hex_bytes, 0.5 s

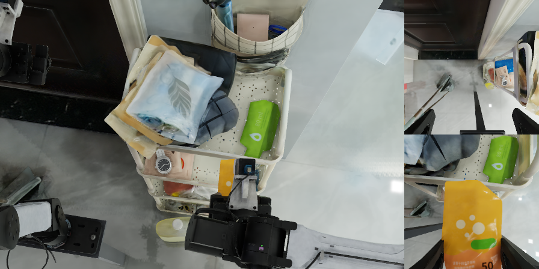R 64 909 176, -6 79 60, 99 10 -3, 65. L -329 768 404, 6 89 45, 99 1 -15, 94. Camera 1299, 0 95 32, 100 0 0

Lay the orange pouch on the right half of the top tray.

BEF93B80E7116DE5915DD800800800800800800000
